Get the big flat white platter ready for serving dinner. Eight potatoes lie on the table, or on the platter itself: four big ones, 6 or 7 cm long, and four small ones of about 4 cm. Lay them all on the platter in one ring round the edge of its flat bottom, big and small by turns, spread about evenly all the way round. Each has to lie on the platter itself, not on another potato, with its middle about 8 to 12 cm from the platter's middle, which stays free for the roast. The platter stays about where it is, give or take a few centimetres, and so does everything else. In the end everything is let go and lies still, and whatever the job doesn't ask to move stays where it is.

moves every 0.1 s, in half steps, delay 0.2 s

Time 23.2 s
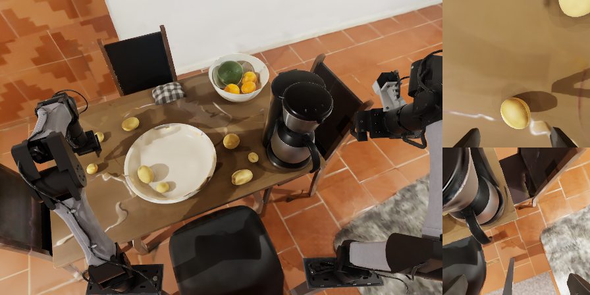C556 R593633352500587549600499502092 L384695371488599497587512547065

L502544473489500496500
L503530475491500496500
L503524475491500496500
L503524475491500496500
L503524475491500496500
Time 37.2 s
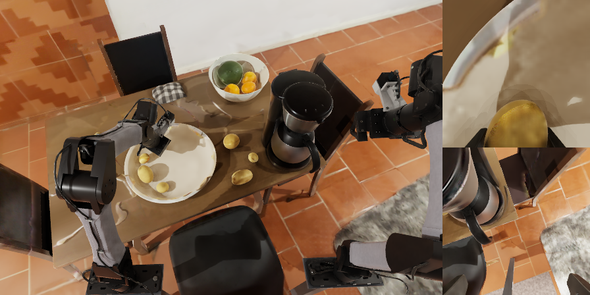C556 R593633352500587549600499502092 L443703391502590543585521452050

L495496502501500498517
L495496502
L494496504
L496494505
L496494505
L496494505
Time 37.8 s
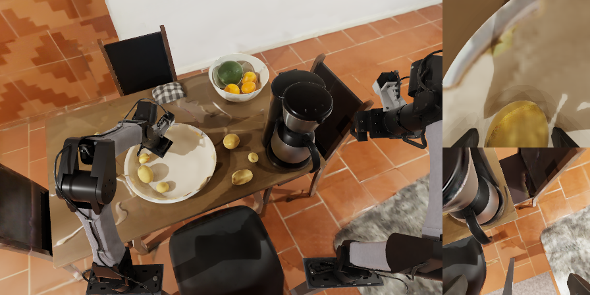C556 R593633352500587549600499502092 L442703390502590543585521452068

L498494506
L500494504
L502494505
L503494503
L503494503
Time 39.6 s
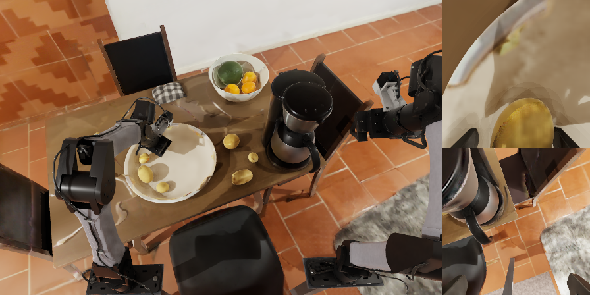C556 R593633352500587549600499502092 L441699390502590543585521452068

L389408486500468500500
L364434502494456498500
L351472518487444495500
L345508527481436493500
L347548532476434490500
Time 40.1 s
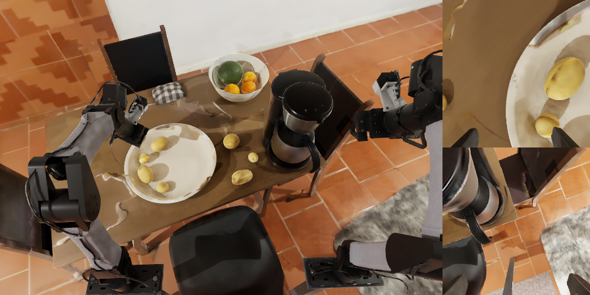C556 R593633352500587549600499502092 L423679386495590543592520467068

L349564533476434490500
L366560535483442493500
L382556533491452496500
L422552523494466498500
L451552515494478500500
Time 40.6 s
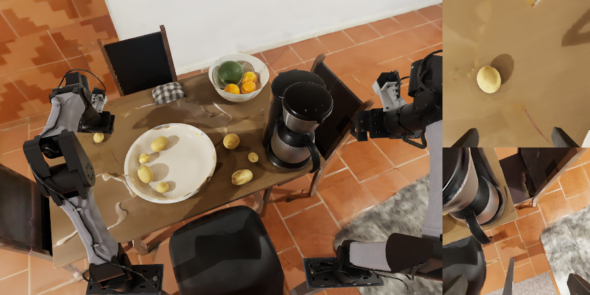C556 R593633352500587549600499502092 L393685395489596527599511503068

L476540506494486500500
L485530500495490502500
L488520497495492502500
L487518495495492502500
L489520496495492502500
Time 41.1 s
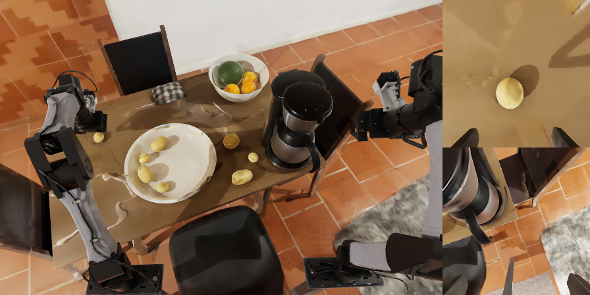C556 R593633352500587549600499502092 L386690398488596525599509512068

L490522494495492502500
L490520494495494502500
L493514495
L494510498
L498506499
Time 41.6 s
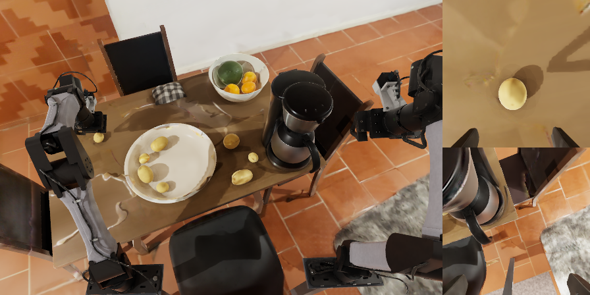C556 R593633352500587549600499502092 L385691398486596524598510514068

hold
hold
hold
L496516505
L492532510
L487558512
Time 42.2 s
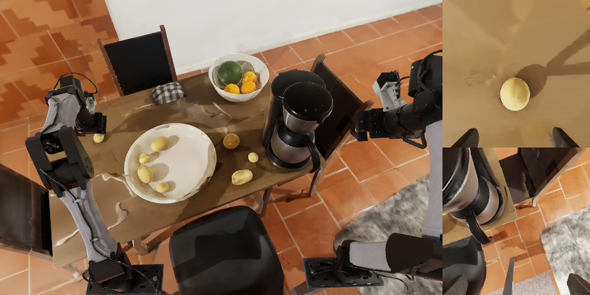C556 R593633352500587549600499502092 L384692398485596523598511515068

L487576512
L491570505
L499556497494502498500
L502534494494502498500
L505518493
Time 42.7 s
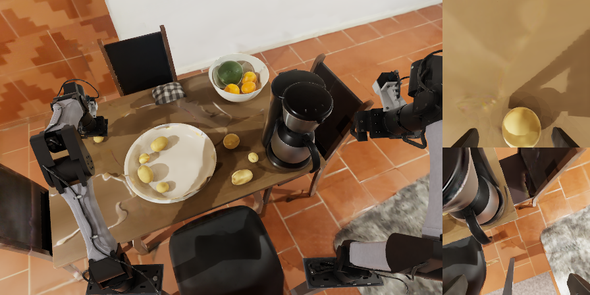C556 R593633352500587549600499502092 L381702402485596525598511517068

L505512493
L505508493
L505508493
L505508493
L505508493
L505506493
L504506495498502499460
L503504497498502499460
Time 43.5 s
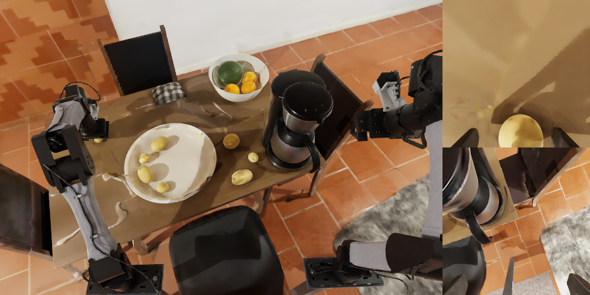C556 R593633352500587549600499502092 L381705402485596524598511517068

L503502499498502499460
L502500501500502500464
L502498501500502500464
L502498501500502500464
hold
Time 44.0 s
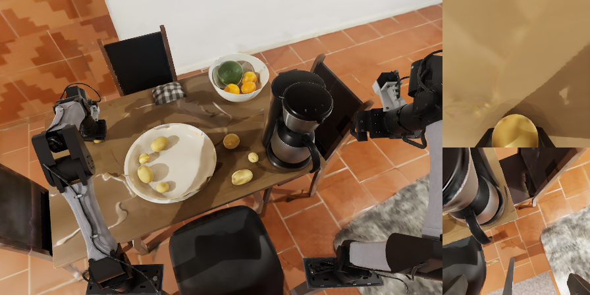C556 R593633352500587549600499502092 L381706401485596522598511516036

hold
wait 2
L507452505506500500490
L512406507512500503490
L546376508514500503490
L577352513519498506490
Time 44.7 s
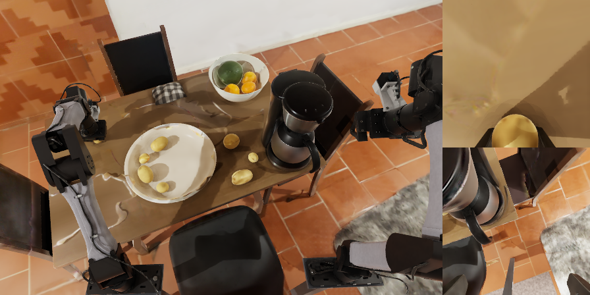C556 R593633352500587549600499502092 L382705399487597519598511515036

L615350520523498507490
L636368515519496506490
L643408498512494503490
L642442489508490501490
L641468487504488501490
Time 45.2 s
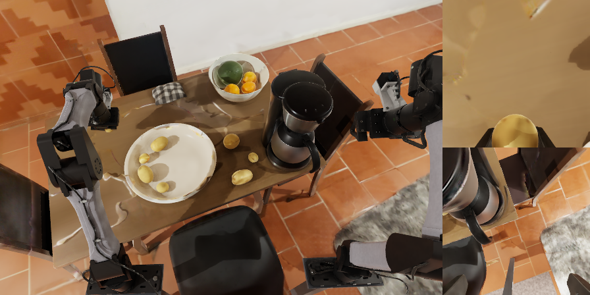C556 R593633352500587549600499502092 L402687400487596524599511511036

L643478486504486501490
L641490487504486501490
L639504486504486501490
L627518490504486501490
L616536490503484503490
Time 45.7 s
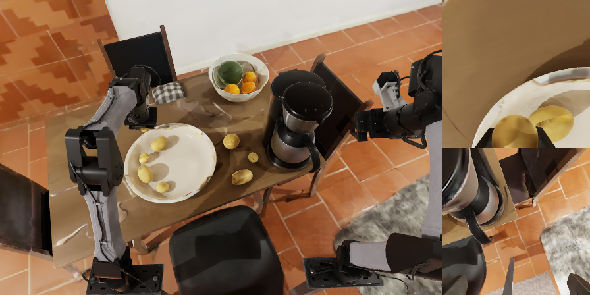C556 R593633352500587549600499502092 L435686398487597522599511508036

L589560492501484503490
L569572495503486503490
L538568496501486503490
L519562497500488504490
L506548500503490503490
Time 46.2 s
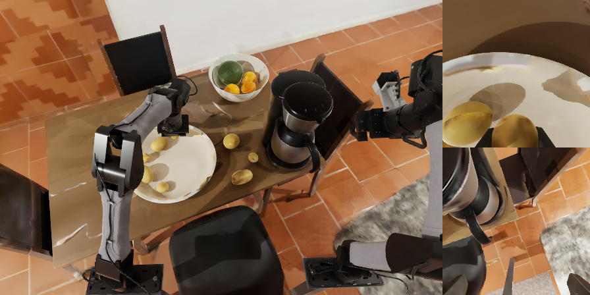C556 R593633352500587549600499502092 L458696396487597522599511510036

L503538499503492503490
L500522500503494503490
L500510500503494503490
L500504500503496503490
L500502500503496503490
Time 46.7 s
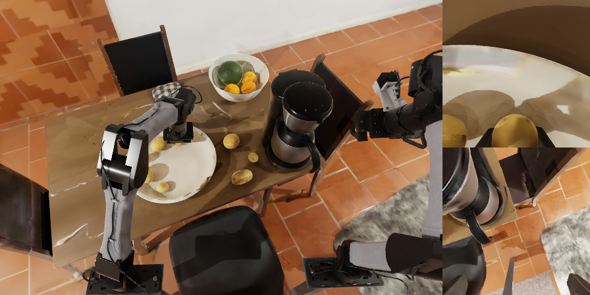C556 R593633352500587549600499502092 L460704396487597522599511513036

L495502502503496503490
L490502504503496503490
L492500503503496503514
L492500503501496503512
L493500502501498503511
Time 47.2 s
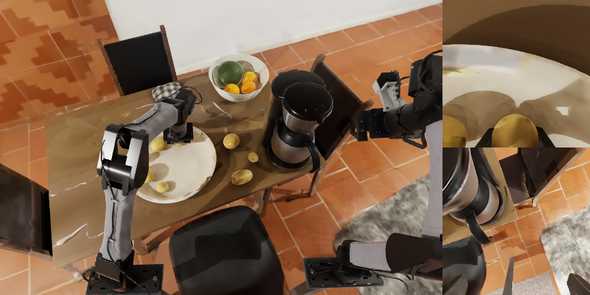C556 R593633352500587549600499502092 L460704396486597522598511513037

L495500502
L495500502
L495500502
L495500502
hold
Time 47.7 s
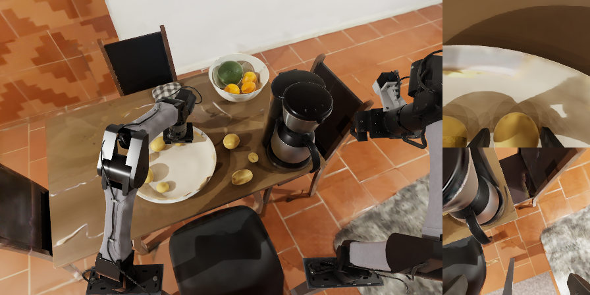C556 R593633352500587549600499502092 L459704396485596522598512513048

hold
hold
hold
L507458498507498498500
L514414497512498496500
L524374484512504496500
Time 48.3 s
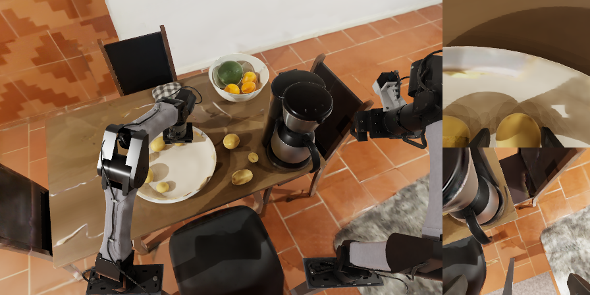C556 R593633352500587549600499502092 L459704396484596522598513514048

L540334481517510494500
L561310481526526489540
L573312477527538487540
L592344468520550487520
L613376465517560485500
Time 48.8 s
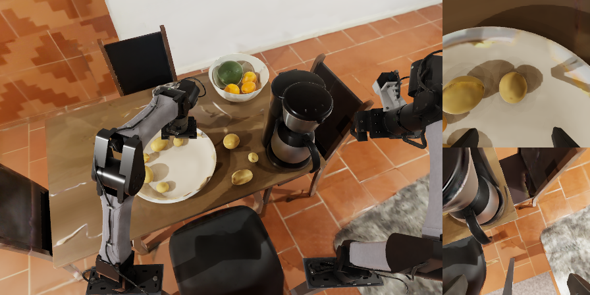C556 R593633352500587549600499502092 L464686390485596524599513509078

L637432468510566485500
L650472473507570483500
L643518492507568483500
L630560508504564484500
L594590512497554490500
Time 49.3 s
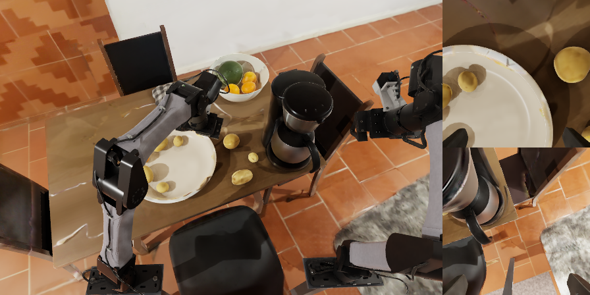C556 R593633352500587549600499502092 L487673384503594535596507475088

L565602504491546494500
L540578501493534495500
L530550499495526496500
L519522495495518496500
L516508493497514497500
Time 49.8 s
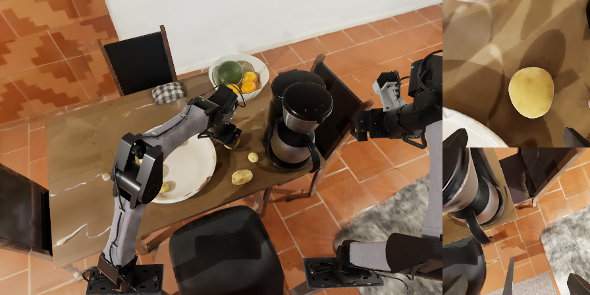C556 R593633352500587549600499502092 L502690389516593534587503450088

L514500493498510495500
L513496494498510495500
L511498494498508495500
L511498494498508495500
L509498495500506496500
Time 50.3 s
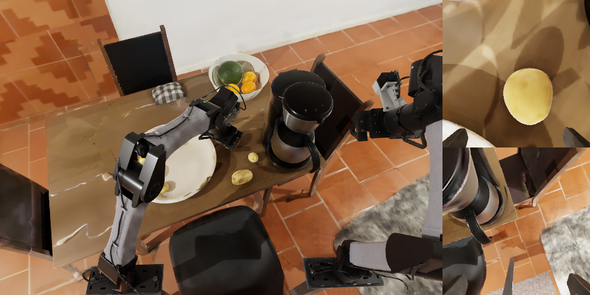C556 R593633352500587549600499502092 L503691389518593533585502448088

L506498496
L501498496
L501494498
L500494500
L500492500
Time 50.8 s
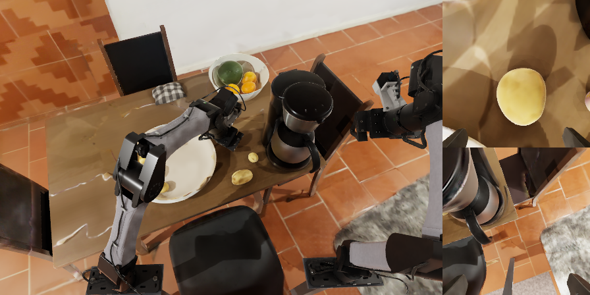C556 R593633352500587549600499502092 L504692388520593531584500445088

L500492500
L500492500
L500492500
L499490502
L501490503
L501490503
L501490503
L501490503
L501490503
L501490503
L502492501
L502494501
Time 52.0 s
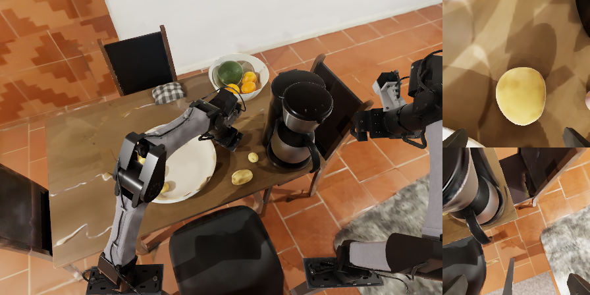C556 R593633352500587549600499502092 L504692388520593531584500445088

L502496501
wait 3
L508514507
L515526512
L523552522
L528578528
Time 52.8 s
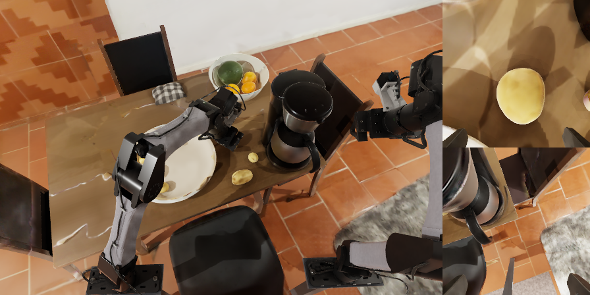C556 R593633352500587549600499502092 L505691388521592532584500445088

L520592521492500503500
L511590511489500506500
L506560507492500503500
L506538507
L504530506
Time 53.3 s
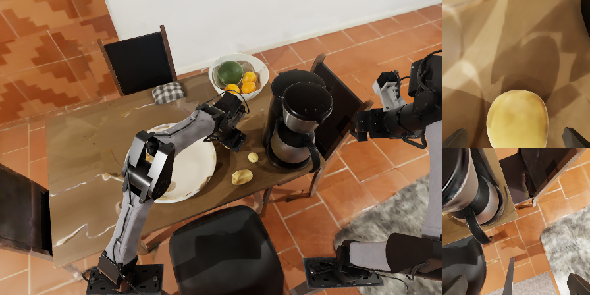C556 R593633352500587549600499502092 L508699392521592533583500445088

L503532503
L503532503
L500532500
L498524499
L500508500
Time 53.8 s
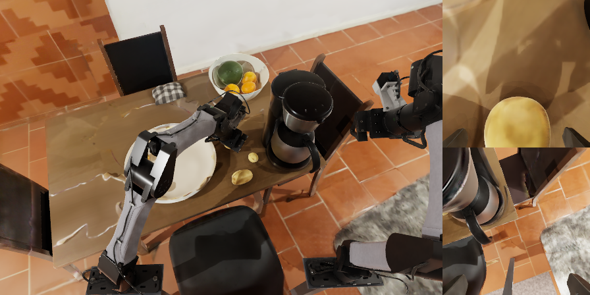C556 R593633352500587549600499502092 L509701393521592532583500445088

L501500503500498500460
L501498503500498500460
L500500500500498500460
L499502497500500500460
L499502497499500502460
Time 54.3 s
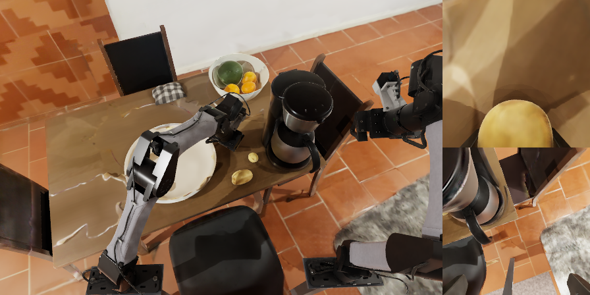C556 R593633352500587549600499502092 L509703393521593531583500445056

L499502497499500502460
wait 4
L497454501505500498490
L497408503509500495490
L472372500511498494490
L454338501514498491490
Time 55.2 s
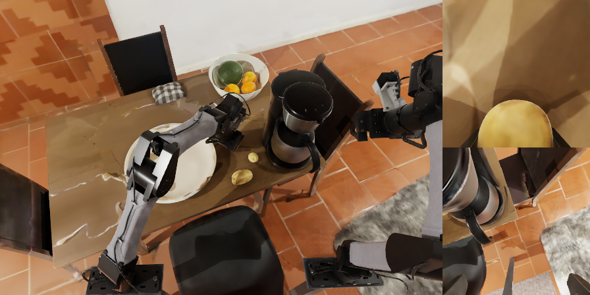C556 R593633352500587549600499502092 L509703392520593530583500445056

L415348497517498490490
L379382495514498491490
L360462485506500496490
L365528477499502502490
L398562470495506502490
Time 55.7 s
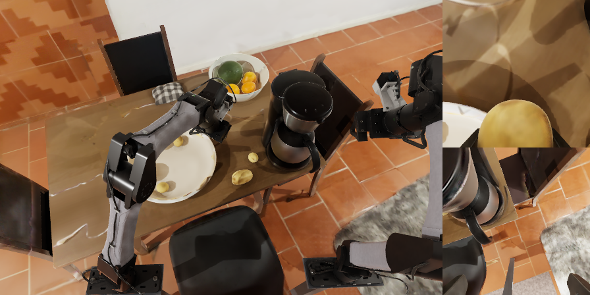C556 R593633352500587549600499502092 L494685390520592534586501448056

L424564470496508499490
L456540480502508494490
L471522486507508494490
L486506492507508494490
L490506492504506495490
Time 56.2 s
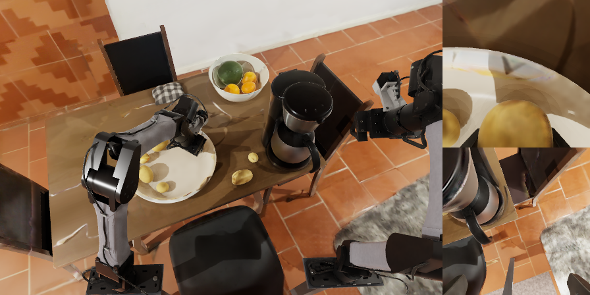C556 R593633352500587549600499502092 L476701386517594530586501450056

L490504492
L490504492
L490504492
L488504491
L494504489
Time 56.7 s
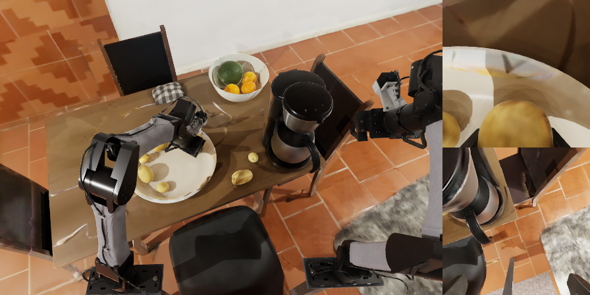C556 R593633352500587549600499502092 L476701386519593532586501448056

L501504487
L501504487497502501526
L498504488497502501526
L497502490497502501521
L500498494
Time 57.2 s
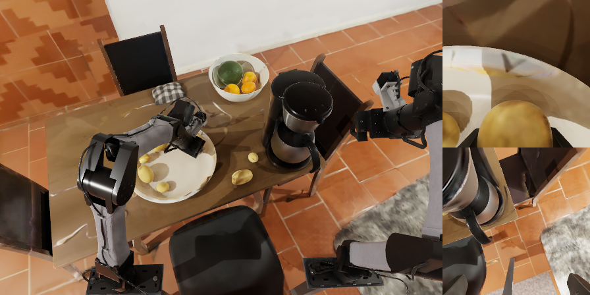C556 R593633352500587549600499502092 L475701385520592533585500448070

L502496494
L502496494
L500496494
L501496498
L501496498
L501494498
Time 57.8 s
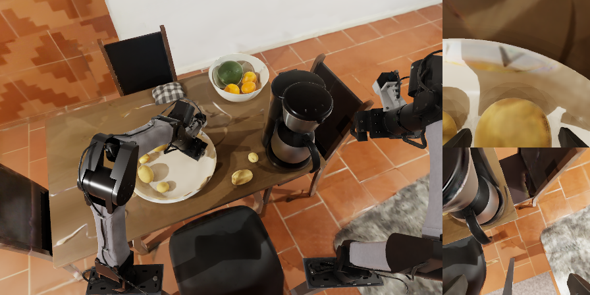C556 R593633352500587549600499502092 L475702384520593531585500447081

L500494500
L500494500
L502494501
L502494501
L502496501
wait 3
L497458497507498498500
L491416494512498496500
L504384484517512496500
L519374480519526497500
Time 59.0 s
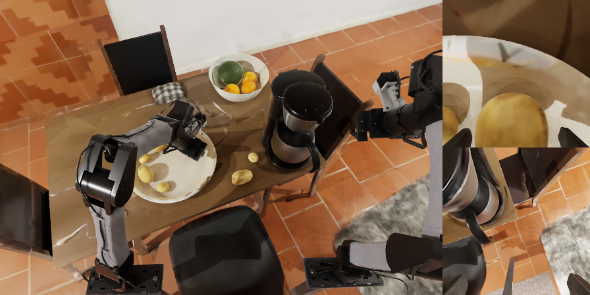C556 R593633352500587549600499502092 L474697383520592532585500447081

L547404484521548495486
L574424499526564493486
L589458503527578491493
L594478507526582489500
L593496509525584486500
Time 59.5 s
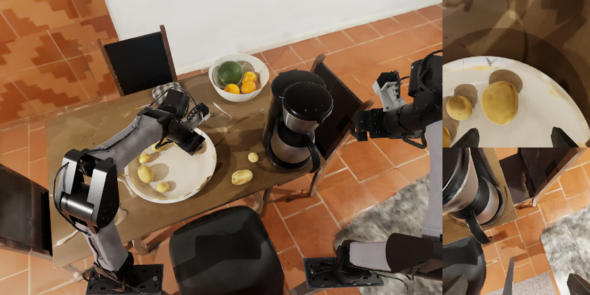C556 R593633352500587549600499502092 L479681378531588536571504430067

L596516508520586487500
L594540503515588484500
L594546503512588481500
L596544502511588477500
L596544497511588472500
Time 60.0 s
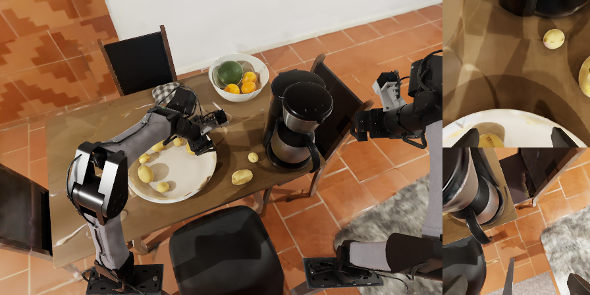C556 R593633352500587549600499502092 L494682378554581524529509405067

L598546491510584470500
L599548488508580469500
L584540488506560474500
L568532492506542479500
L543518495504524484500
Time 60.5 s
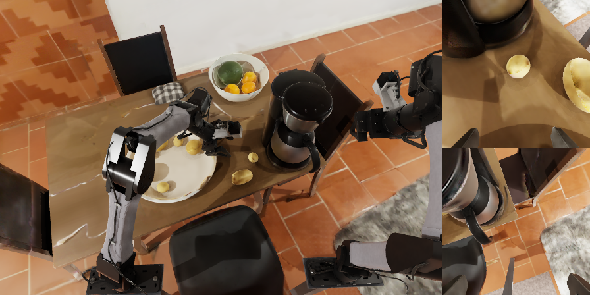C556 R593633352500587549600499502092 L508692377569572494482509402067

L526512500503514488500
L517512500500508494500
L514514503498506495500
L514516503
L512518503
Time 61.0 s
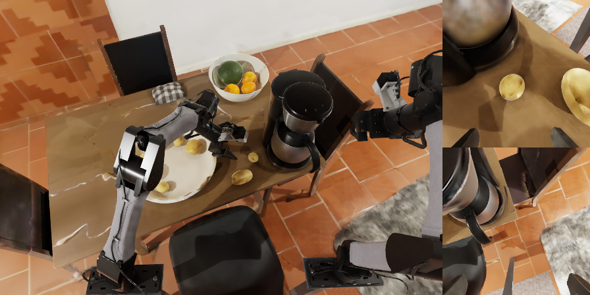C556 R593633352500587549600499502092 L513693375572568487470514406067

L509518499
L506510500
L506500500
L502496501
hold
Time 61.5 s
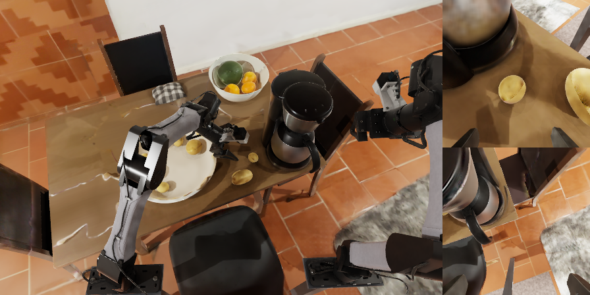C556 R593633352500587549600499502092 L515695376573566485468513406067

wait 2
L493466502503496497500
L487432501506494496500
L509446499503488497500
L534464496501482496500
L554532489490474504500
L564596474473468515500
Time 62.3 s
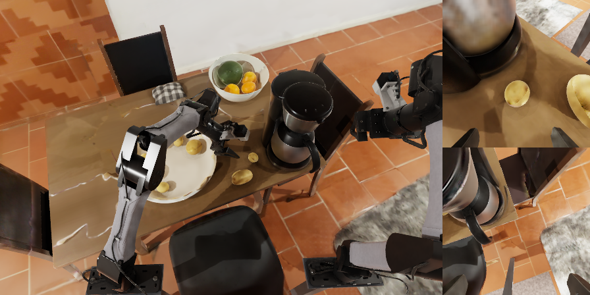C556 R593633352500587549600499502092 L517691377575565488470518406067

L546600477471470519500
L523596485471474519500
L498566495481480516500
L488538502489484511500
L485522505494488509500
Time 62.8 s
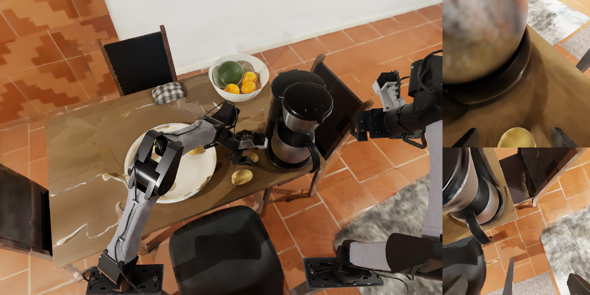C556 R593633352500587549600499502092 L530701373575565490479510403067

L484522502494490509500
L484522502494492509500
L484522502497492507500
L487518501497494507500
L491512501499496504500
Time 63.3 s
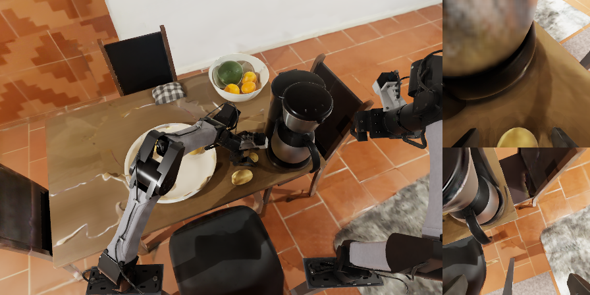C556 R593633352500587549600499502092 L530703374574567492482507402067

L497502503499498502460
L497502501500498500460
L497498501500498500460
L497498501500500500465
L498498499500500500465
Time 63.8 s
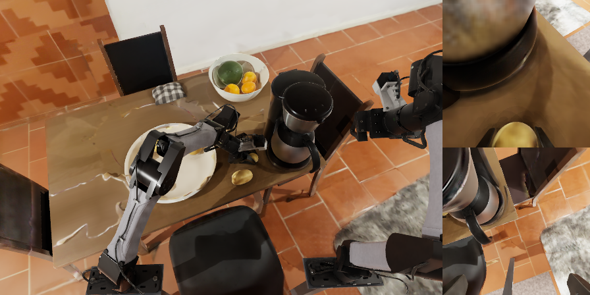C556 R593633352500587549600499502092 L529705373573568492484506401035

L500498500500500500465
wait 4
L499450504504500495490
L496402505510500491490
L468370500510498491490
L442348499513498490490
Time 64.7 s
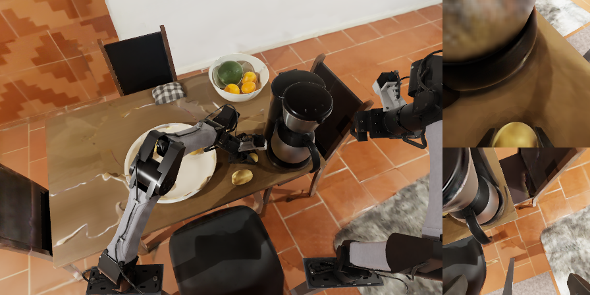C556 R593633352500587549600499502092 L529705373572569492484505401035

L404370492513496490490
L381404485513496490490
L367460473507498494490
L365496470503500497490
L376522470503502497490
